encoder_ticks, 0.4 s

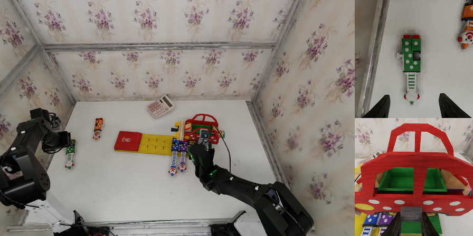R joints 36 76 29 19 38 19, 345 -180 145, 93 -8 -35, -10 -99 -3, 28. L joints 25 102 80 -51 2 8, 358 464 105, 28 8 -96, 26 -97 -1, 66. Camera -126 -59 878, 65 -2 -76, -2 -100 1
2457,2914,2383,2267,2475,2265,28,2328,3212,2957,1467,2068,2144,66

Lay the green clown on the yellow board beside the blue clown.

2459,2935,2343,2320,2479,2261,0,2336,3304,2958,1529,2072,2153,66
